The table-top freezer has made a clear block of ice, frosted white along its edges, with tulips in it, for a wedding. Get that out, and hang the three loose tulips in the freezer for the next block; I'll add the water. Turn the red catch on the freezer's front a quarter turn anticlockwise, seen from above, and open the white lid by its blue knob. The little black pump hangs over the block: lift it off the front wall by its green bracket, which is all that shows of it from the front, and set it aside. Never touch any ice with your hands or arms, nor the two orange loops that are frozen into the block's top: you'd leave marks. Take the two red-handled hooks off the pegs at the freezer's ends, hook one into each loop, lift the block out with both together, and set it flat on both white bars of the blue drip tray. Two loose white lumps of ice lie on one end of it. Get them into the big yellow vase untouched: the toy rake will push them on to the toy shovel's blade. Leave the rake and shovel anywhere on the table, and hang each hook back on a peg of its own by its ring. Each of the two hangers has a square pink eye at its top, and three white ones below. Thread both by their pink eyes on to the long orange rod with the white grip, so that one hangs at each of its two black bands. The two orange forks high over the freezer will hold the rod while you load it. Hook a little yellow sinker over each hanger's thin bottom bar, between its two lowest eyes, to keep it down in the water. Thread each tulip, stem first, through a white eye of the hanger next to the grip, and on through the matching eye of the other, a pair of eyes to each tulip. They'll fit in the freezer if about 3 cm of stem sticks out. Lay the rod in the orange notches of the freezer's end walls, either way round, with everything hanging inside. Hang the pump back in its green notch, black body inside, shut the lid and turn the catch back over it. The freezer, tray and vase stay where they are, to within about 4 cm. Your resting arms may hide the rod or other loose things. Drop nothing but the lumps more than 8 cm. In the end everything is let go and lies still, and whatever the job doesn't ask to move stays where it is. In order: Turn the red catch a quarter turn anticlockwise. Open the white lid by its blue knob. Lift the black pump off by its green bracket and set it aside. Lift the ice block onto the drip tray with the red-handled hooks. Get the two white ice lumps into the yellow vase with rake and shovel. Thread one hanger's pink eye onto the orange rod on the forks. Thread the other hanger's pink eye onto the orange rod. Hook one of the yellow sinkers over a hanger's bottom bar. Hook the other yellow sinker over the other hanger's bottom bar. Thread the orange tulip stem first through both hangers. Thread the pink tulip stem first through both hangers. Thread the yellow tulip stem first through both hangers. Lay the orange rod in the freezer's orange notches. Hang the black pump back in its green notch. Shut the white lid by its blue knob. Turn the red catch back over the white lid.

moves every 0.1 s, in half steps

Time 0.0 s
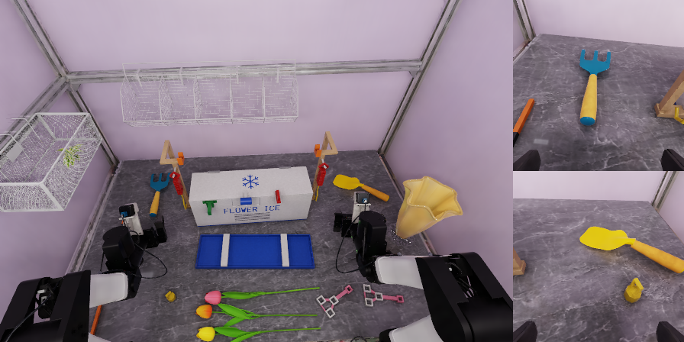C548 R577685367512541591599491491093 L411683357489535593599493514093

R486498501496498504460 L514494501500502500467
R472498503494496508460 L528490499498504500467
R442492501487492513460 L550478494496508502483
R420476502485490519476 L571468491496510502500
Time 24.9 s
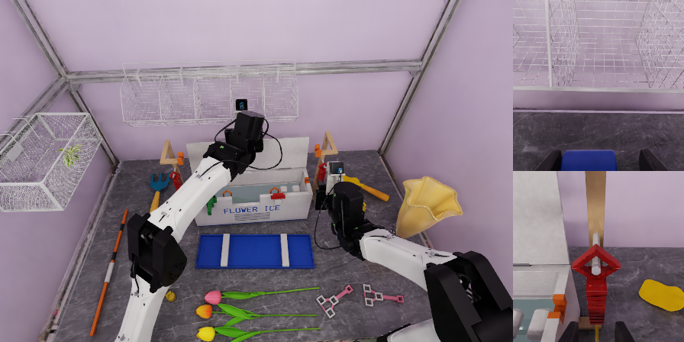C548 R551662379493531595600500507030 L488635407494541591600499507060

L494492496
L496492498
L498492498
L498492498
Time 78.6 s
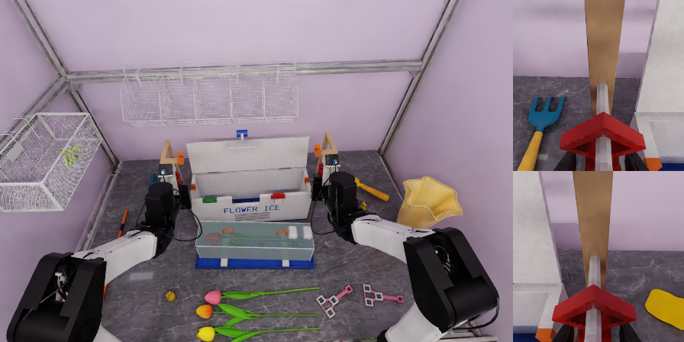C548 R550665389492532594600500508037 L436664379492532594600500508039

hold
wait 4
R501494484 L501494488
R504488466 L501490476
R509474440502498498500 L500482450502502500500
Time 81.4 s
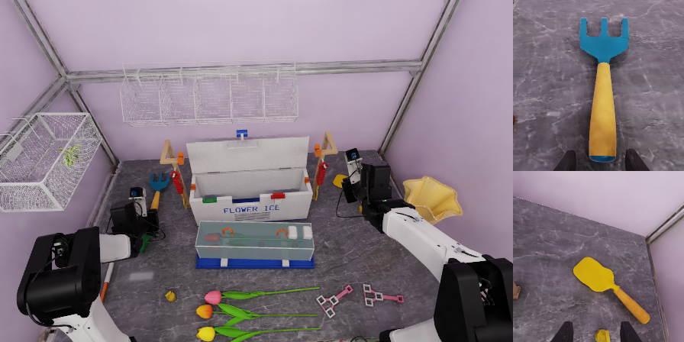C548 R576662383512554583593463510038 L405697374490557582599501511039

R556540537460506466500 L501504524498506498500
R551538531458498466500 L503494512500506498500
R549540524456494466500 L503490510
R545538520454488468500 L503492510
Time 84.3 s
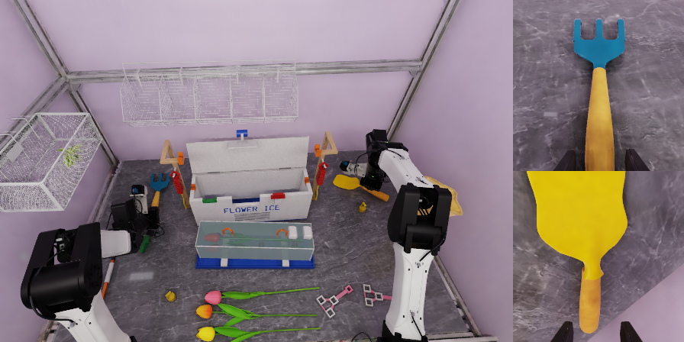C548 R603691399527592527546463581038 L405697376493558581600500508039

R497510490492500502500
R498504492
R498496496
R498496498
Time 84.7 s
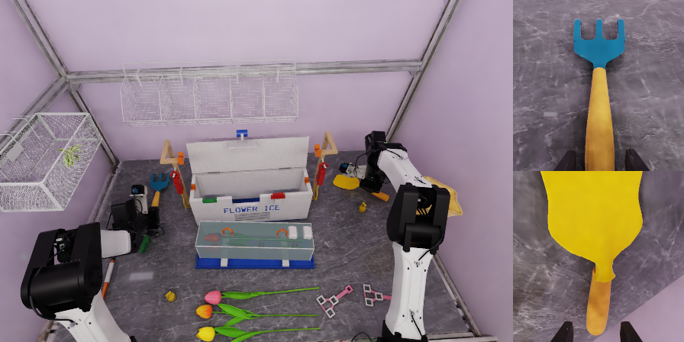C548 R603693398527593523547466582038 L405697376493558581600500508039

R500494500
R500494502
R500494504
R500494502
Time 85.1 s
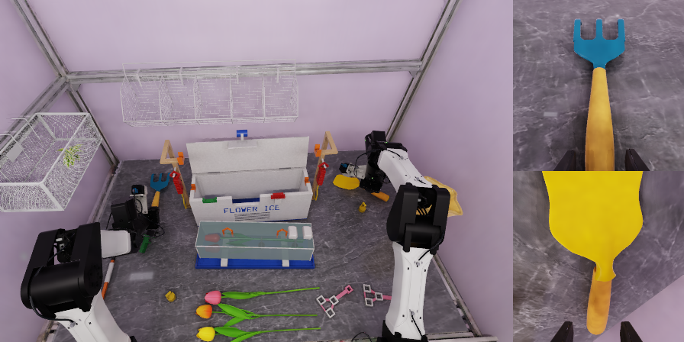C548 R603693398527593523547466582038 L405697376493558581600500508039

R500496502
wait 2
R502506502 L500502506
R504512504 L499506514
R508526508502504500500 L499514524
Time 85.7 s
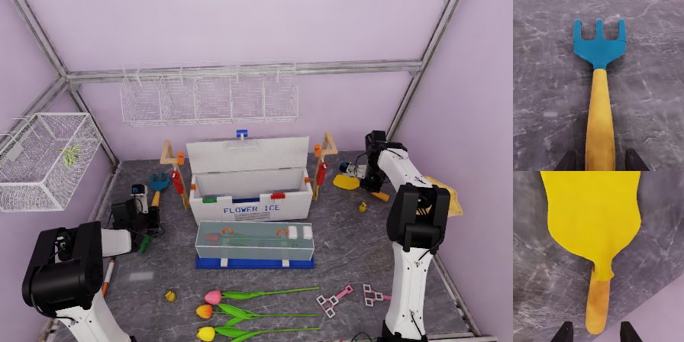C548 R603692398527593524547466582038 L405698377493558581600500508039

R509538512 L499518530502498500500
R509542512 L501516526
R508548508 L505512522
R508544506 L507508520
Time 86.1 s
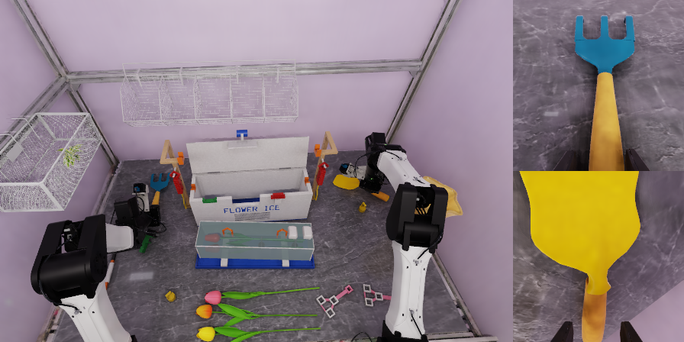C548 R604696399527593524547465581038 L404701381492558581600500509039

R506536504 L507504518
R506534502 L507506516
R506538502 L507508514
R504542500 L507508516
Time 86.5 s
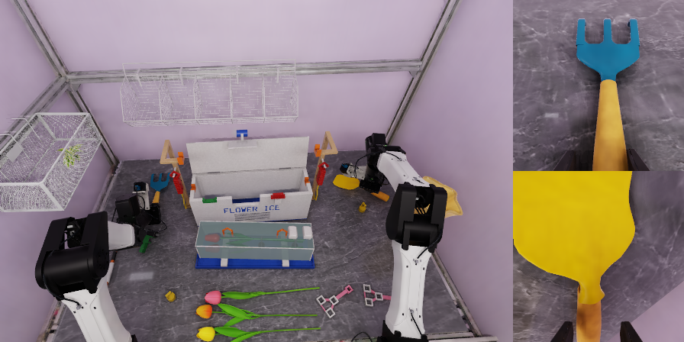C548 R605697401527593526548464580038 L403702383492557582599500510039

R504544498 L509508514
R504540496 L509506512
R502534496 L510504506
R502530494 L512502505
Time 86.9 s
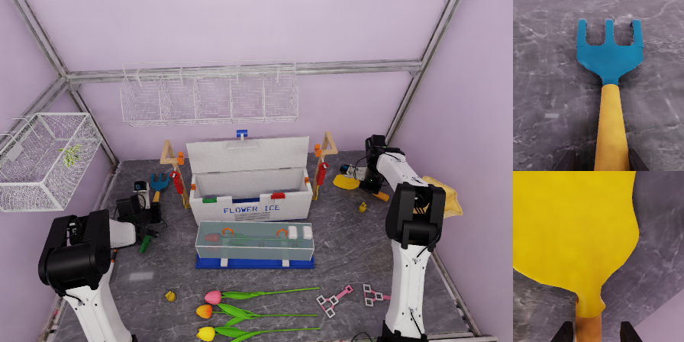C548 R605699402527593526548464580038 L402703385491557582599500510039

R500530494 L512502503
R500530492 L512502503
R500530492494502502500 L512502503
R500526492 L512500503
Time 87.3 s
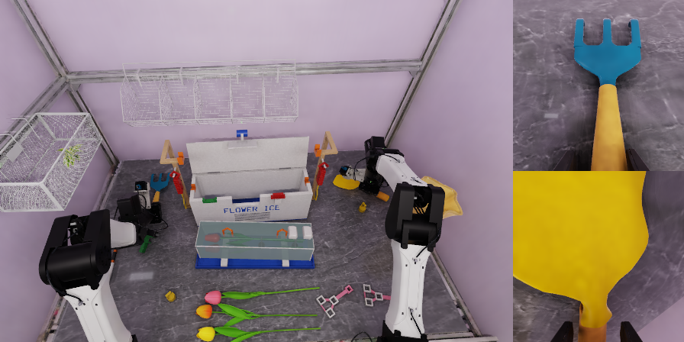C548 R605702401527593525548465580038 L403703385492557582600500510039

R500516496 L508500502
hold
R500496500
R500494500
R500494500
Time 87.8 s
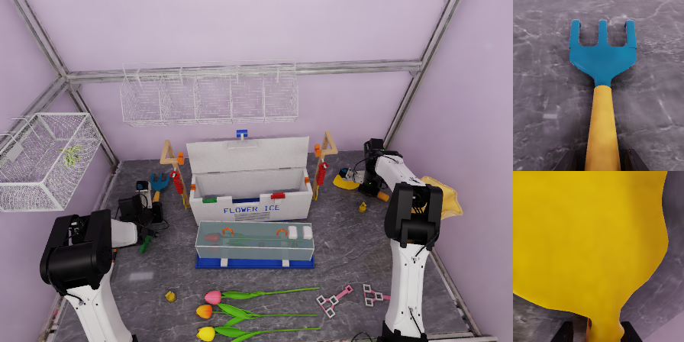C548 R605703401527593523548466581038 L404703385492557582600500510039

R500496500502502500461 L498500498500500500461
R500496500500500500461 L500500498500500500461
R500496500500500500481 L500500498500500500478
R500494500500500500481 L500500498500500500478
R500494500500500500481 L500500498500500500478
R500496500 L500500498
R500494500 L500502498
R500490502 L500496500
R500486502 L500494498
